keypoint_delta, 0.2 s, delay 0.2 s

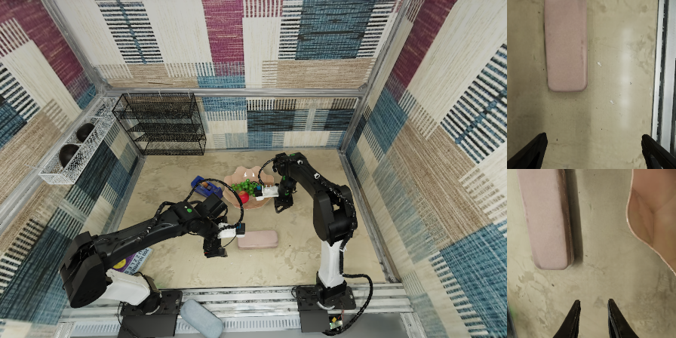R 91 784 435, -21 95 -21, 3 22 97, 26. L -114 774 291, 38 92 -1, 2 -2 -100, 89. Camera 895, -1 77 64, 100 1 0

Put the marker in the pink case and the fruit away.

done
